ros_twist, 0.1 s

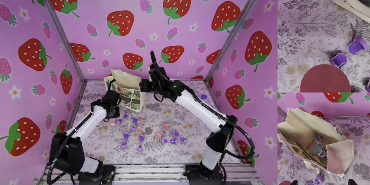R 400 25 326, 70 41 -58, 24 -90 -35, 61. L 313 234 142, 38 7 -92, 8 -100 -5, 36. Camera -117 67 880, 64 -1 -77, -1 -100 0

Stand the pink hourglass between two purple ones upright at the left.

right_twist: {linear: {x: -0.105, y: -0.081, z: -0.114}, angular: {x: 0.00, y: 0.75, z: -0.36}}
right_gripper: {position: 0.062}
left_twist: {linear: {x: 0.149, y: 0.192, z: 0.001}, angular: {x: 0.03, y: -0.68, z: 0.13}}
left_gripper: {position: 0.000}
